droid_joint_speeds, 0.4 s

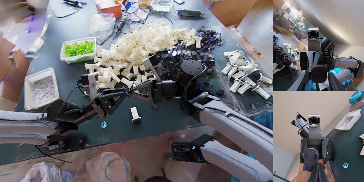R joints 31 61 30 28 -67 41, 151 -32 267, -15 99 -1, 71 10 -70, 2. L joints -68 67 13 73 -3 -45, 140 -2 275, 41 -86 31, -73 -11 67, 39. Camera -44 -80 628, 48 8 -87, 8 -100 -5

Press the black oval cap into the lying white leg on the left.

[0.00, 0.00, 0.00, 0.00, 0.00, 0.00, 1.00, 0.00, 0.00, 0.00, 0.00, 0.00, 0.00, 0.76]
